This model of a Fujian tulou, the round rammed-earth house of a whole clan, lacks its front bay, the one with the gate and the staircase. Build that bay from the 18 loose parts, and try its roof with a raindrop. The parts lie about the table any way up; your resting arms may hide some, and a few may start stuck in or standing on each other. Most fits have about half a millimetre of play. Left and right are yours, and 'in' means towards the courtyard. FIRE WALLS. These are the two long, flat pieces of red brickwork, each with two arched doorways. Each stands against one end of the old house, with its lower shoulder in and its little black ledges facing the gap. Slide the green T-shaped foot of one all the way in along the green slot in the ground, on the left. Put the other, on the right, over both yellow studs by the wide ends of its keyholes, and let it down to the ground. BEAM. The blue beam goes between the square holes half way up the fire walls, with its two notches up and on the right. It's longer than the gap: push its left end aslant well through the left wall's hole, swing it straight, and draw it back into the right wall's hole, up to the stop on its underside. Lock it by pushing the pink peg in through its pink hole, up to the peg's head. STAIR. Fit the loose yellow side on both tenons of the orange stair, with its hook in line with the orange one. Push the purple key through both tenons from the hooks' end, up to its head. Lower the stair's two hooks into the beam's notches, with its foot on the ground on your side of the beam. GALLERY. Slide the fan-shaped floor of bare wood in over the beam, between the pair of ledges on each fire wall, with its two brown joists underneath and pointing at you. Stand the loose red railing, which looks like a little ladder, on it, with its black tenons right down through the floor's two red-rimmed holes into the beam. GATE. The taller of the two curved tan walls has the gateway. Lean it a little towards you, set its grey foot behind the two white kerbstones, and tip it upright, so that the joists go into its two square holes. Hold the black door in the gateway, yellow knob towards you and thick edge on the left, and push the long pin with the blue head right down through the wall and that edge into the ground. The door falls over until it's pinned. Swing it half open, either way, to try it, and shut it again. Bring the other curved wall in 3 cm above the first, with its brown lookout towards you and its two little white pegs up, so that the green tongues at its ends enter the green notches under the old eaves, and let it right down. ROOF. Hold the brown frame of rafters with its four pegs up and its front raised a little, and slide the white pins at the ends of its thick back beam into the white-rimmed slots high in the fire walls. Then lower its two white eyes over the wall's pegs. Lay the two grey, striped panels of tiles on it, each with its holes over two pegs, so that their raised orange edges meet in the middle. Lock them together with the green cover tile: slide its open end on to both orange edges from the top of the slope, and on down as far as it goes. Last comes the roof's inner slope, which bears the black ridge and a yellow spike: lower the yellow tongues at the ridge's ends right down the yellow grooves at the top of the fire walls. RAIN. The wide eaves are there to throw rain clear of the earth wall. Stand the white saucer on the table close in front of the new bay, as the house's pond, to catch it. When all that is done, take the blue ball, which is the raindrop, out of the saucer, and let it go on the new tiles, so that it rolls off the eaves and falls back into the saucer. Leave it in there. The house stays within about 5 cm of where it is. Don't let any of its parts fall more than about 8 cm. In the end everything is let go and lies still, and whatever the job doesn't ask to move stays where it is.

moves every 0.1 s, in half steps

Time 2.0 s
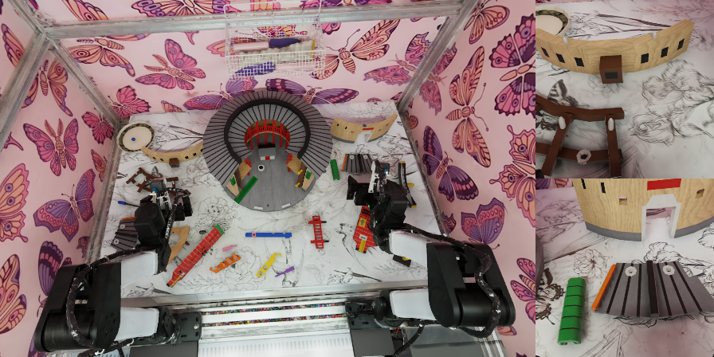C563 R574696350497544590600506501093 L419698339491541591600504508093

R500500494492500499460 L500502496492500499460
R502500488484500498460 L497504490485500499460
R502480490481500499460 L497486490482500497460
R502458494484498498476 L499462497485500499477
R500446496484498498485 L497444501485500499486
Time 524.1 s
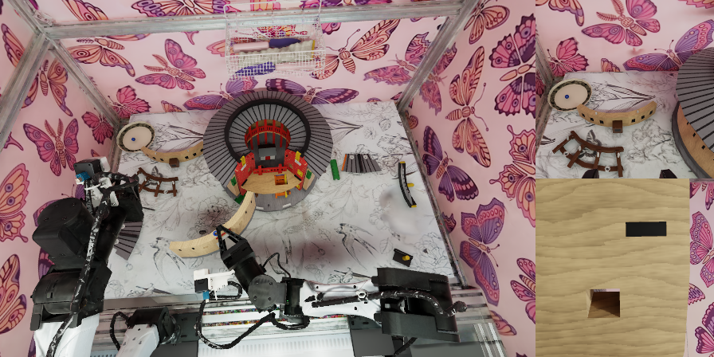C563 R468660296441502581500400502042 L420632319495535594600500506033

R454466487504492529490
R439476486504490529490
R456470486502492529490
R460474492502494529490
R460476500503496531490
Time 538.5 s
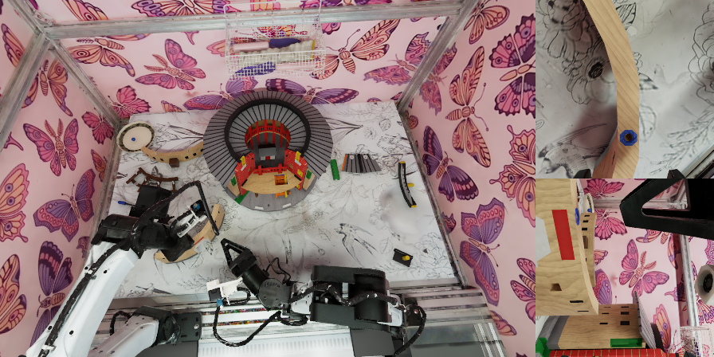C563 R467684294432499574502400500061 L442684297518597517568500427041

hold
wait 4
L504508512504498500500
L507518520507498498500
L509534521507498498500
L508546518
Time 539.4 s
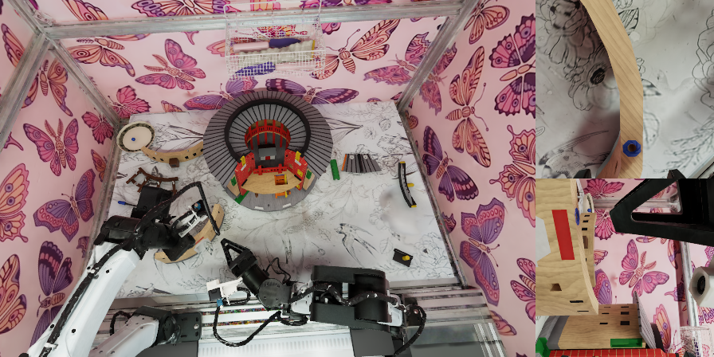C563 R467684294432499574502400500061 L442686298519596519568501427041

L510546514
L510542512500498500500
L509536510
L508532507
L504528506
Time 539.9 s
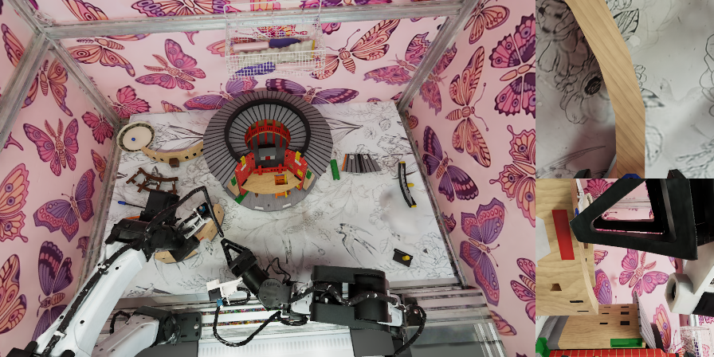C563 R467684294432499574502400500061 L443692299520596519568501427041

L504524506497498501500
L503522503
L502520501
L501518498
L501514498
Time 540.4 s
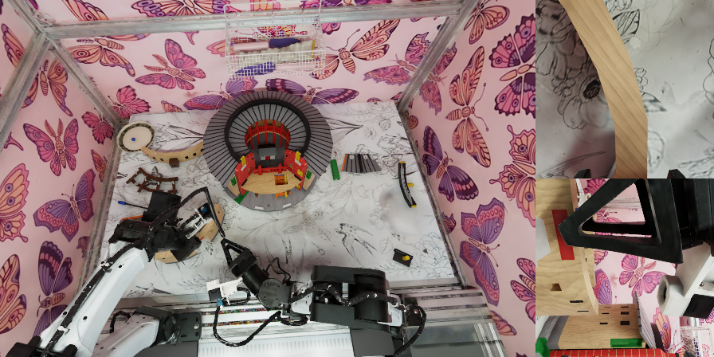C563 R467684294432499574502400500061 L444694299520596519568501427041

L500512500
L500512500
L500512500
L501512498
L501508498497498501460
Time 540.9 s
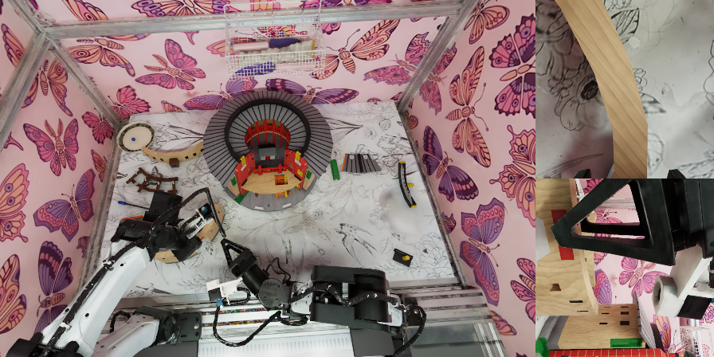C563 R467684294432499574502400500061 L444695299520596518568500427031

L498504499497498501460
L497500501499498502481
L497500501499500502485
L497500501499500502485
L497500501499500502485
L497490497
L498482495497500503490
L499464497
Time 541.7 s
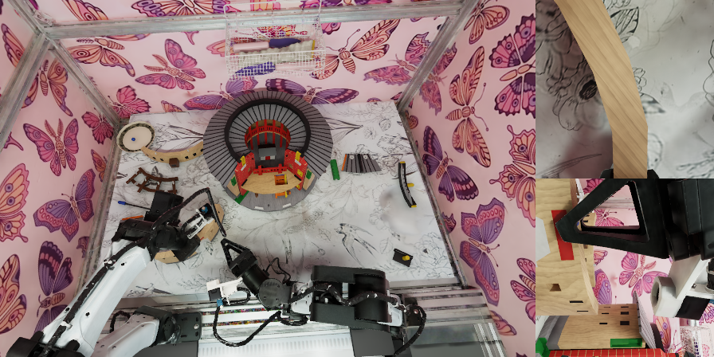C563 R467684294432499574502400500061 L444695299519597517569499427016

L498446499
L499432502503500499490
L502426507508500496490
L504442508508500496490
L503458503506500496490
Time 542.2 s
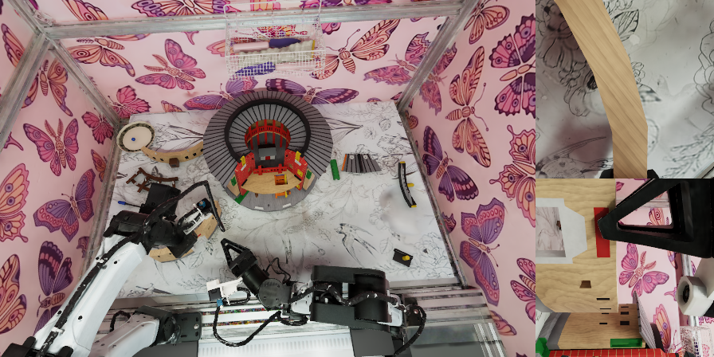C563 R467684294432499574502400500061 L443688299517597516569499428016

L504470501506500496490
L503474503508500496490
L504474508508500496490
L505472510510502495490
L505474510510502495490
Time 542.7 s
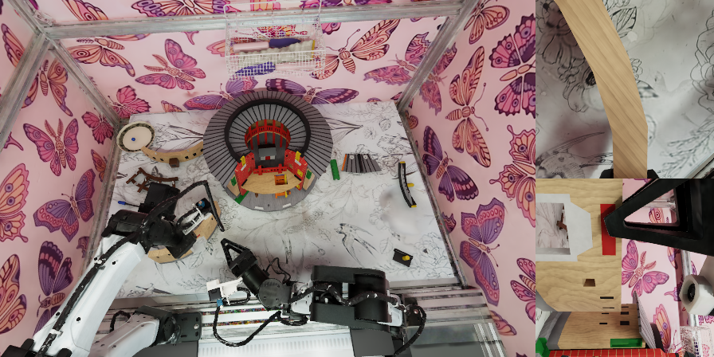C563 R467684294432499574502400500061 L443686299517597516569499428016

L504480508508502496490
L503490503
hold
hold
hold
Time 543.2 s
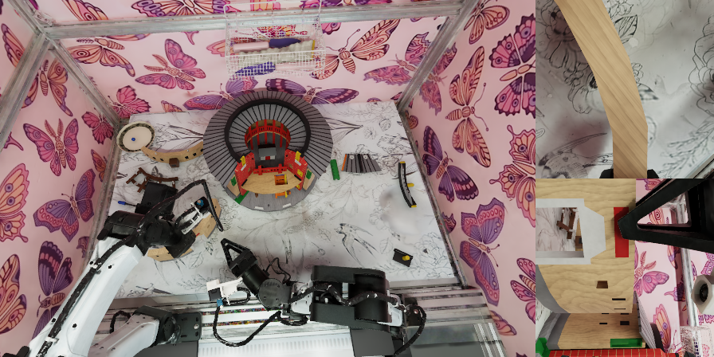C563 R467684294432499574502400500061 L444684299519597517569500428016

hold
hold
hold
hold
R513504505490504509500
R526508510479508516500
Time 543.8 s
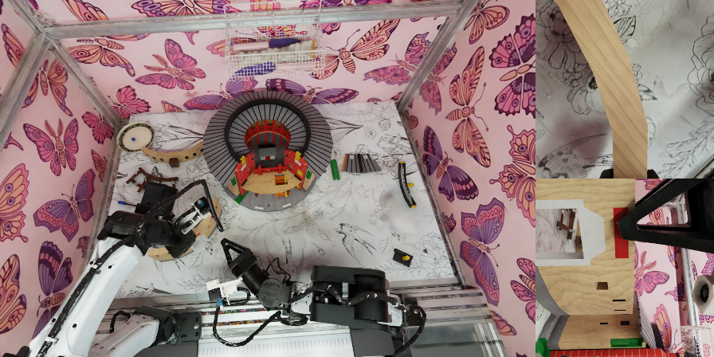C563 R468684294432499574503400501061 L444684299519597517569500427016

R544512512469512525500
R556516517463516529500
R564522518460518532500
R568526519460520534500
R572526518460520534500
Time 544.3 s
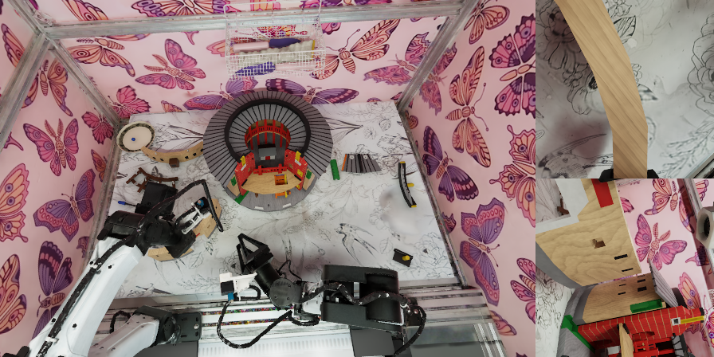C563 R478685297439503579522404520061 L444684299519597517569500427016

R573526517461522535500
R575524517463522537500 L517500506505504504490
R575526515463524537500 L533500510510508508490
R576526514465524536500 L559500509517518513490
R574524513467524537500 L571500510520522514490
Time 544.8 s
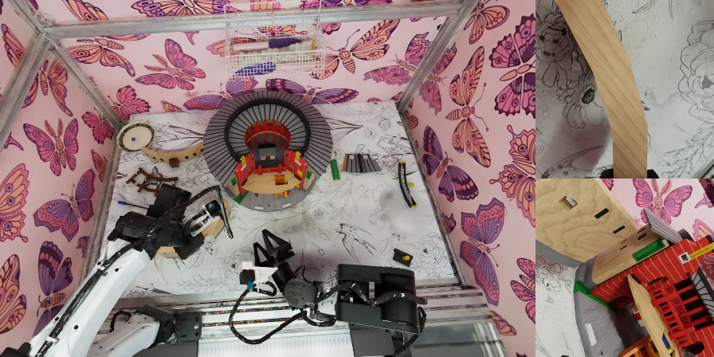C563 R492687299448507585545418535061 L451684298518596519561505421016

R556522510475518527500 L551500511517514511490
R552522509478518524500 L551502511518514509490
R553522507480518525500 L557500513520516510490
R551522506482516521500 L562498511520520510490
R551520506484516520500 L570496513521522508490
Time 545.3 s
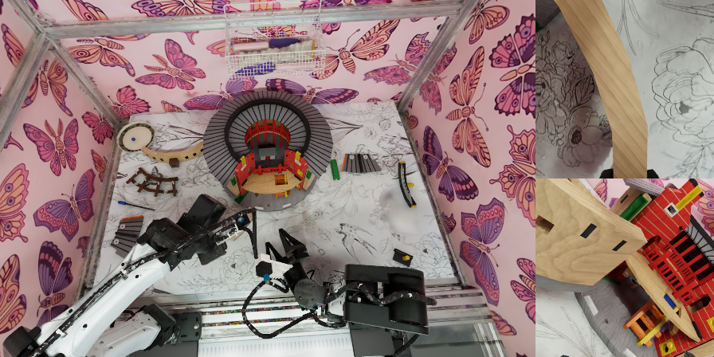C563 R502690300455511589560430539061 L465685296518596523544513411016

R547514505487514518500 L573490521523520507490
R545514504487514517500 L574488526526520505490
R542512503488512515500 L578488536526520504490
R539510504490512515500 L577490546525520503490
R539514504489512511500 L578488555525522503490
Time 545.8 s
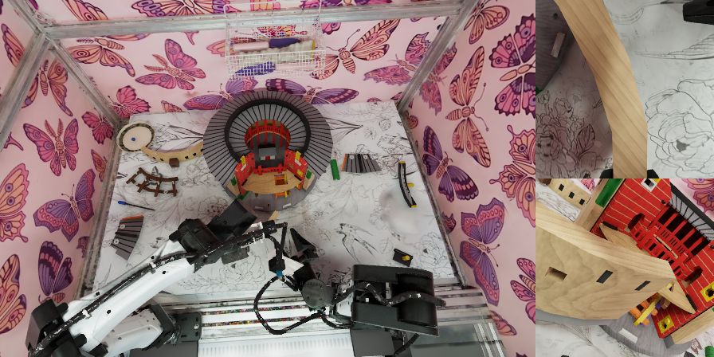C563 R509690301460512591570440539061 L480685299520594528527522406016

R529516502493510508500 L575490567525522503490
R518512503494508504500 L570490575525522503490
R513512500496504500500 L559492576523518502490
R511512500 L551494575519514501490
R510514502 L542494569516510502490
